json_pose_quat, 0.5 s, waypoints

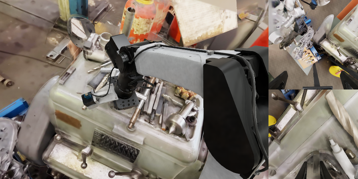R 359 -141 34, 11 8 -99, 99 8 12, 24. L 270 270 304, 46 -2 -89, -1 -100 2, 94. Camera 68 -11 558, 51 -31 -80, -29 -94 18
{"right": {"position": [0.359, -0.141, 0.034], "rotation": [0.013, 0.675, 0.734, 0.068], "gripper": 0.024}, "left": {"position": [0.270, 0.270, 0.304], "rotation": [0.012, 0.971, 0.000, 0.237], "gripper": 0.094}}

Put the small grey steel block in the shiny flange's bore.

{"right": {"position": [0.358, -0.144, 0.028], "rotation": [0.015, 0.684, 0.727, 0.059], "gripper": 0.025}, "left": {"gripper": 0.095}}
